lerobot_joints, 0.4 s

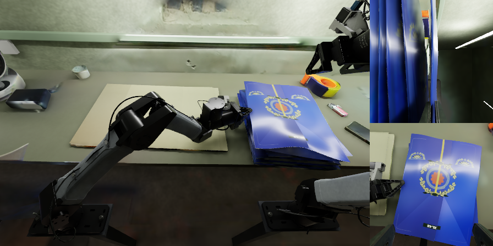R joints -13 76 99 -83 -6 -12, 276 -376 313, 51 -1 -86, 1 -100 1, 92. L joints -56 151 100 52 13 -89, 358 -260 83, 37 -93 0, -1 -1 100, 6. Camera -105 11 536, 66 -2 -75, -2 -100 1
{"right_j1.pos": -12.7, "right_j2.pos": 75.9, "right_j3.pos": 99.3, "right_j4.pos": -83.3, "right_j5.pos": -5.9, "right_j6.pos": -12.0, "right_grip.pos": 100, "left_j1.pos": -55.5, "left_j2.pos": 151.4, "left_j3.pos": 99.9, "left_j4.pos": 51.5, "left_j5.pos": 12.7, "left_j6.pos": -89.4, "left_grip.pos": 7}

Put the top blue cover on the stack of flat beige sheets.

{"right_j1.pos": -12.7, "right_j2.pos": 75.9, "right_j3.pos": 99.3, "right_j4.pos": -83.3, "right_j5.pos": -5.9, "right_j6.pos": -12.0, "right_grip.pos": 100, "left_j1.pos": -55.0, "left_j2.pos": 145.8, "left_j3.pos": 97.2, "left_j4.pos": 48.3, "left_j5.pos": 13.2, "left_j6.pos": -89.4, "left_grip.pos": 0}
